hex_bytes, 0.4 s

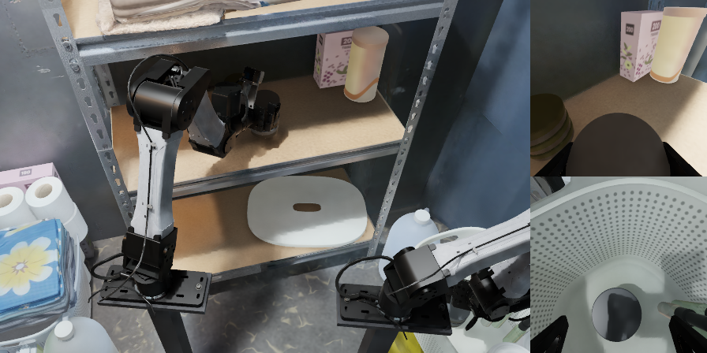R 506 1033 551, 16 77 62, 96 1 -27, 94. L -4 725 915, 49 24 84, 86 -1 -51, 78. Camera 823, 0 74 67, 100 0 0

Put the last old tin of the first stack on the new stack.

80080080080080080000A8087FE7F57F97F080B3DE
